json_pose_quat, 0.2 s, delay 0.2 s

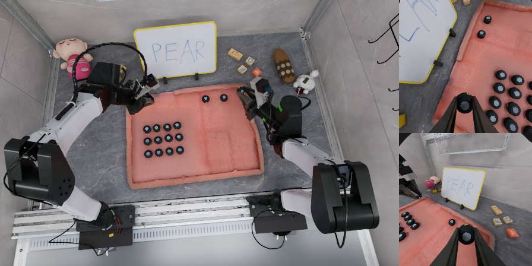R 375 -201 160, 80 57 -19, 58 -82 -1, 28. L 400 128 102, 27 -55 -79, -93 -37 -6, 28. Camera 26 -27 827, 30 -2 -95, -8 -100 0
{"right": {"position": [0.375, -0.201, 0.160], "rotation": [0.195, -0.737, -0.233, -0.604], "gripper": 0.028}, "left": {"position": [0.400, 0.128, 0.102], "rotation": [0.159, 0.777, -0.538, 0.285], "gripper": 0.028}}

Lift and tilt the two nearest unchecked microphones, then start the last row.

{"right": {"rotation": [0.194, -0.736, -0.233, -0.605], "gripper": 0.017}, "left": {"position": [0.367, 0.158, 0.031], "rotation": [0.135, 0.779, -0.592, 0.159], "gripper": 0.017}}
